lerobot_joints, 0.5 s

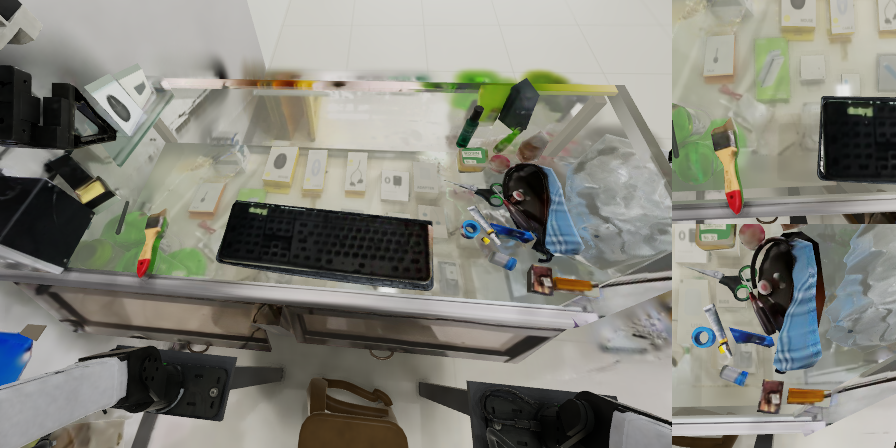R joints -14 77 100 -85 -5 -11, 270 -361 321, 48 -2 -88, -3 -100 1, 92. L joints 13 76 98 -84 7 12, 274 352 320, 49 -1 -87, -1 -100 0, 92. Camera 54 0 550, 45 9 -89, 9 -99 -5
{"right_j1.pos": -14.2, "right_j2.pos": 77.1, "right_j3.pos": 99.8, "right_j4.pos": -85.2, "right_j5.pos": -5.1, "right_j6.pos": -11.3, "right_grip.pos": 100, "left_j1.pos": 12.7, "left_j2.pos": 76.2, "left_j3.pos": 98.3, "left_j4.pos": -83.6, "left_j5.pos": 7.1, "left_j6.pos": 12.1, "left_grip.pos": 100}

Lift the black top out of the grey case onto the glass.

{"right_j1.pos": 1.7, "right_j2.pos": 72.2, "right_j3.pos": 83.5, "right_j4.pos": -77.6, "right_j5.pos": -0.9, "right_j6.pos": 4.4, "right_grip.pos": 80, "left_j1.pos": 10.0, "left_j2.pos": 74.4, "left_j3.pos": 84.8, "left_j4.pos": -77.1, "left_j5.pos": 7.9, "left_j6.pos": 9.5, "left_grip.pos": 80}
